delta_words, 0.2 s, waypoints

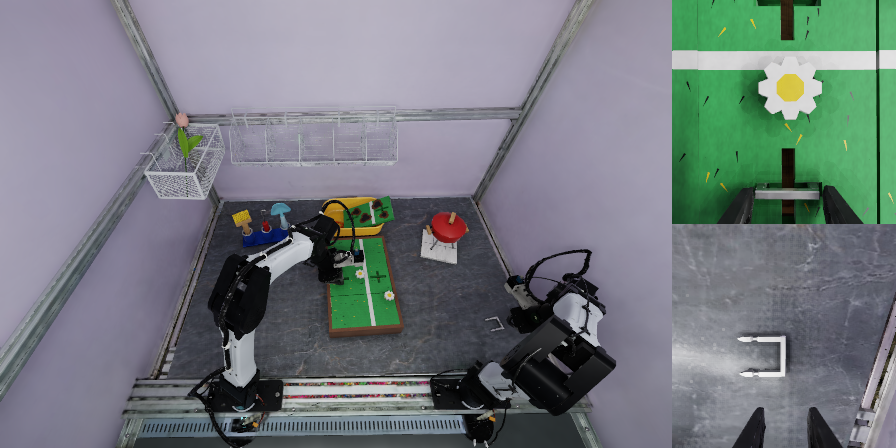R 519 807 297, -4 96 26, 98 0 19, 24. L 7 804 444, 44 90 1, 6 -1 -100, 43. Camera 877, -1 77 64, 100 1 0

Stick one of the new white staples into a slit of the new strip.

R left 2 down 21 away 5 tipaway 0 open 1 L left 1 up 1 tipaway 0 open 13
